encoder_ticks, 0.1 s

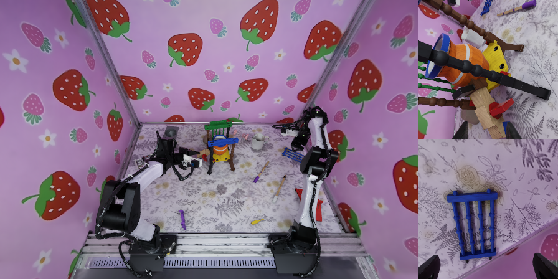R joints -17 147 148 -85 1 -73, 491 -456 95, 11 -6 -99, 82 -56 12, 90. L joints -9 87 50 -4 45 89, 360 120 164, 40 -80 -45, -66 9 -75, 36. Camera -124 55 882, 64 0 -77, 0 -100 -1
1858,3718,3732,1082,2058,1219,90,1944,3040,2622,2007,2556,3059,36

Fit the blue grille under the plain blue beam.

1847,3764,3753,1041,2042,1199,90,1944,3040,2622,2007,2556,3059,36
